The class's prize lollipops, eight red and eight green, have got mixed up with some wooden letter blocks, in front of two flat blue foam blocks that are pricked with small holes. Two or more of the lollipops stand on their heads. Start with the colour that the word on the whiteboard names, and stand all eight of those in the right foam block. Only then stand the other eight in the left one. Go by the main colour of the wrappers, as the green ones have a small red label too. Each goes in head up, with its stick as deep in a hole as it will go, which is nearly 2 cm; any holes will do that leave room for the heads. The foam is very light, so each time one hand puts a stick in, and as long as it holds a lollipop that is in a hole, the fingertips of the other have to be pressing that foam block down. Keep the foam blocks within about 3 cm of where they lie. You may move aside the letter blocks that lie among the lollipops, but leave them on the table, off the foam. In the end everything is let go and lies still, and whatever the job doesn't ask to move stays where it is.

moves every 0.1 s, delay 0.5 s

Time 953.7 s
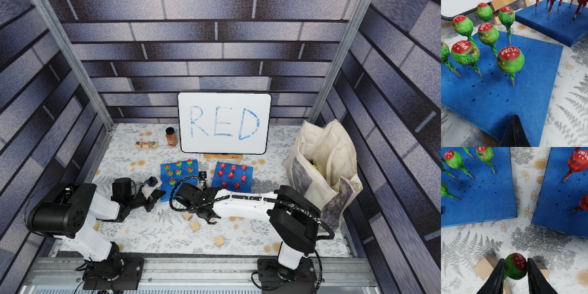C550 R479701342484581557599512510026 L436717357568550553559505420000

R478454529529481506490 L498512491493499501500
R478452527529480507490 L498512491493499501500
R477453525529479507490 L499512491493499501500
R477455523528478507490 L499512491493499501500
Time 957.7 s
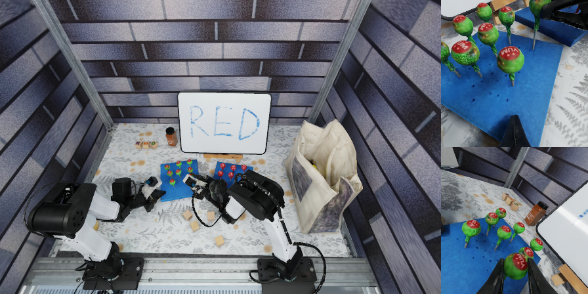C550 R465700370427512567556453569026 L436717357568550553559505420000

R500496501 L498512491493499501500
R500497501 L499512491493499501500
R501498501 L499512491493499501500
L499512491493499501500
L498512491493499501500
L498512491493499501500
L498512491493499501500
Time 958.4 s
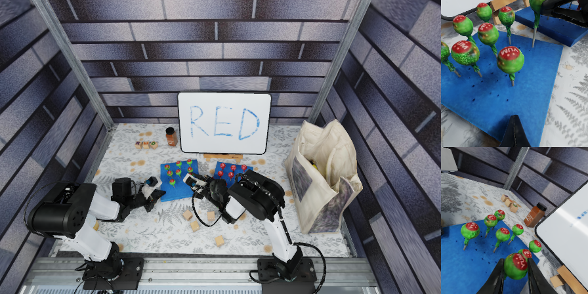C550 R465699370427511567556453568026 L436717357568550553559505420000

L499512491493499501500
R499504500500500497490 L499512491493499501500
R499507500501500495490 L499512491493499501500
R499510500500499495490 L498512491493499501500
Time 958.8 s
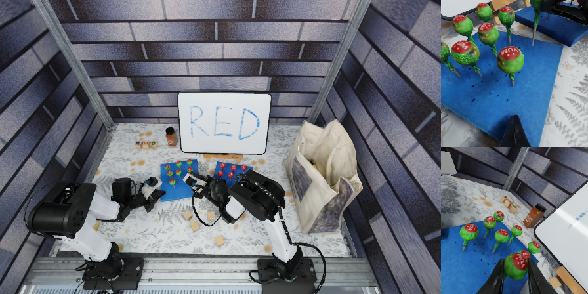C550 R465698370427510568556453568026 L436717357568550553559505420000

R499512499498499495490 L498512491493499501500
R500512499497500495490 L499512491493499501500
R500512499497500496490 L499512491493499501500
R500510499497500497490 L499512491493499501500
R499508499498500497490 L498512491493499501500
R499509500 L498512491493499501500
R499508500499500499490 L498512491493499501500
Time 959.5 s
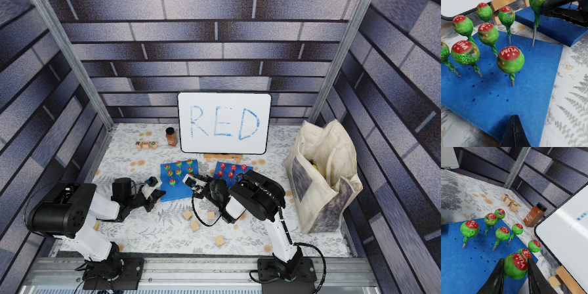C550 R465699370427513567554451568026 L436717357568550553559505420000

R498509500 L499512491493499501500
R498511501500500500490 L499512491493499501500
R497512501501500501490 L499512491493499501500
R497515501 L498512491493499501500
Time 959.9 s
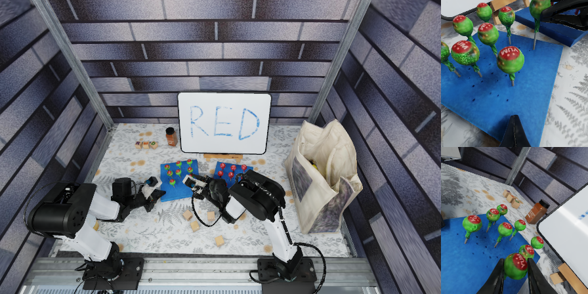C550 R466701370427515567553450569026 L436717357568550553559505420000

R497516502501500501490 L498512491493499501500
R497518502 L498512491493499501500
R497519502500500500490 L499512491493499501500
R498519502 L499512491493499501500
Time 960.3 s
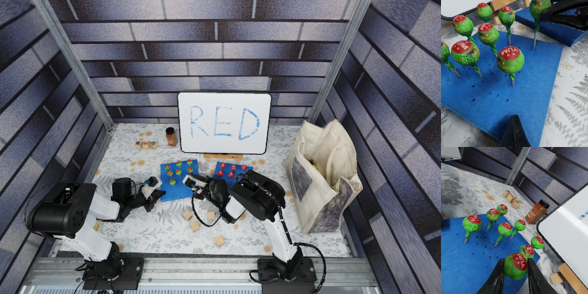C550 R466701370427515567553450568026 L436717357568550553559505420000

R498518501 L499512491493499501500
R498516501 L498512491493499501500
R499514501 L498512491493499501500
R499514501 L498512491493499501500
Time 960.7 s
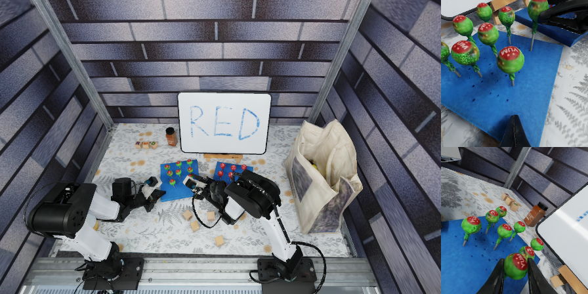C550 R465701370427510567555450567026 L436717357568550553559505420000

R498513501 L499512491493499501500
R498514501 L499512491493499501500
R499511501 L498512491493499501500
R499506500 L498512491493499501500
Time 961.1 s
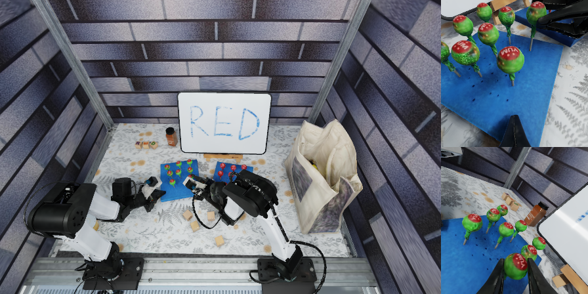C550 R465703370427510567555450567026 L436717357568550553559505420000

R500503500 L499512491493499501500
R500503500 L499512491493499501500
R500503500 L498512491493499501500
R500503500 L498512491493499501500
R500503500 L499512491493499501500
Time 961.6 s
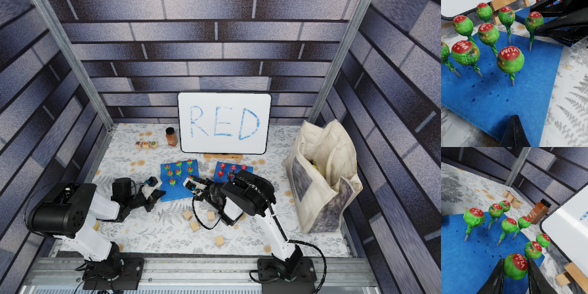C550 R465705370427511567554450567026 L436717357568550553559505420000

R500503500 L499512491493499501500
R500503500 L499512491492499501500
R500503500 L498512491493499501500
R500503500 L498512491493499501500
R500503500 L499512491493499501500
R500502500499500500514 L499512491493499501500
R500503500499500500510 L498512491493499501500
R500503500499500500508 L498512491493499501500
R500498499 L499512491493499501500
R499493499 L499512491493499501500
R499492499 L498512491493499501500
R503487496 L498512491493499501500
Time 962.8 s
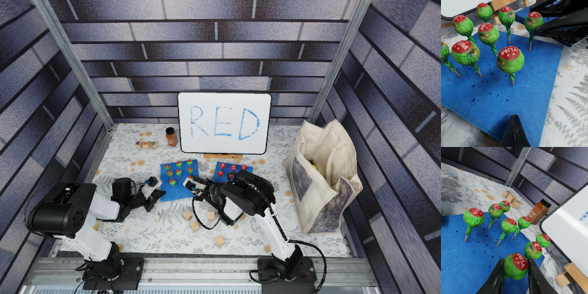C550 R465706371427511568555450567032 L436717357568550553559505420000

R507481493 L499512491493499501500
R514472485 L499512491493499501500
R520462480501500501500 L499512491493499501500
R519461481 L498512491493499501500
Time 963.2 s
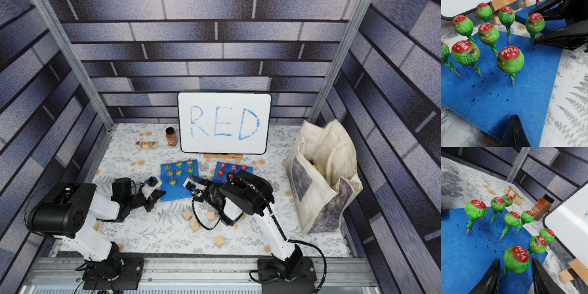C550 R465708370428514568554450568036 L436717357568550553559505420000

R522467479498500498521 L498506492493499501500
R525477476495500494520 L499500493494499501500
R530484472492500491511 L499494494495499501500
R523492479493500492500 L499494495496499501500
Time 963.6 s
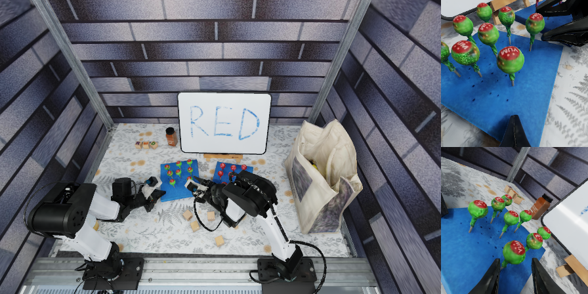C550 R468705368428514568554451568036 L436717357568550553559505420000

R522497479492500491505 L499483498499500500518
R522505478490500489505 L499474502502501499518
R525504476490500489500 L499468505505501499513
R522500478492500491500 L499463511509502498500
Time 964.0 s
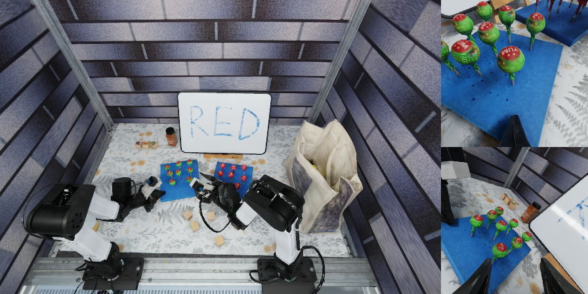C550 R475692361428514568554451568055 L436717356567552553560503420000

R518506481492499491500 L501459517512502497500
R513515486492499491500 L502461520514503497500
R511516487493499492500 L502461519514503497540
R510512488494499493500 L501461518515503497540
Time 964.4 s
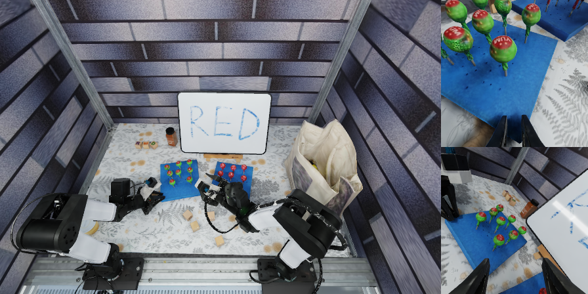C550 R481686355429521567552451570060 L435717352566558549561497421018

R510505488496500495500 L500459518516503496523
R509501489497499496500 L501458518517504496500
R508501489497499497500 L501458518516504496500
R507502489497499497500 L502458517516505496500
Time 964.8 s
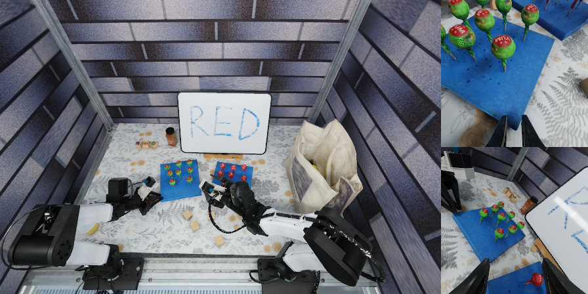C550 R486683351430527566550452572060 L433715350564560547562495422027

R507500490497499497500 L502458518517505496500
R505501492498499498500 L504461518516505496500
R502501494 L505463519516505496500
R501501496 L506463520517504496500
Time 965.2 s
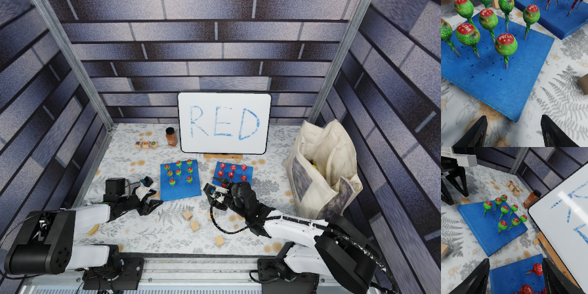C550 R489683349431532565548453574060 L431713349563561548563495422060

R500499496 L506463521517504496500
R500498497 L505463522517504496500
R500497497 L505464521517504496500
R499497497 L504467519516503497500
